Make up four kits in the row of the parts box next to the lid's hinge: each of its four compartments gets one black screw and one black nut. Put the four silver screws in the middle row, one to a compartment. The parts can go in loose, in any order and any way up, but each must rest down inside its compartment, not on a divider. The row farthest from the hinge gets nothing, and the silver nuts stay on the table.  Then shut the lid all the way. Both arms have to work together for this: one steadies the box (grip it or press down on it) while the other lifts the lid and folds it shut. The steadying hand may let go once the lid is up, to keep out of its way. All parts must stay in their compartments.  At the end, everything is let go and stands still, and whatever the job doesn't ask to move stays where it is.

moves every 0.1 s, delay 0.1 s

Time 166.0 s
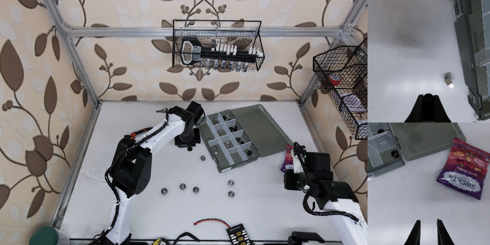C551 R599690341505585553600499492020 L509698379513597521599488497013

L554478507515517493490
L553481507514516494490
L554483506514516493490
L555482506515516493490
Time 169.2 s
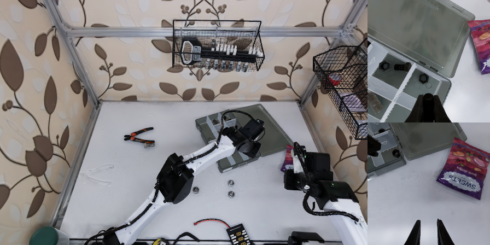C551 R599690341505585553600499492020 L574701378547580537572489432013

L502491503
L500492504
L499494502
L498495501
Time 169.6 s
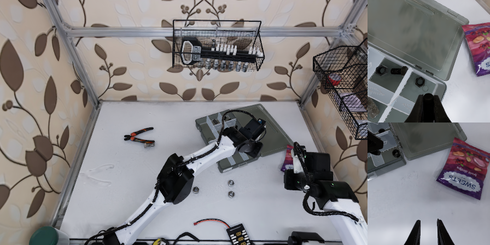C551 R599690341505585553600499492020 L575700379549579537571488431013

L498495500
L499495500
L499496500
L499496499
L499496499
L499496499
L499494500
L500492501
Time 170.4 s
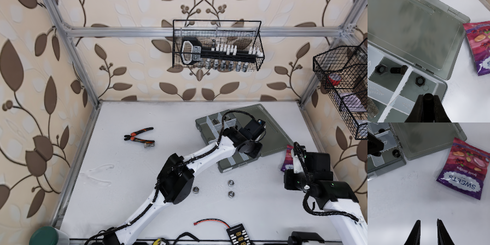C551 R599690341505585553600499492020 L575701378549579537572488431013

L500493500
L500493500
L500494500
L500497500
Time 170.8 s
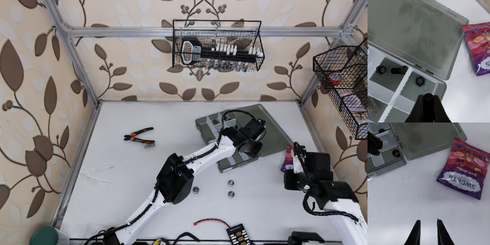C551 R599690341505585553600499492020 L575699378550578537571488431013

hold
L500503500
L500503500
L501510503
L503516506
L504525508
L506534510
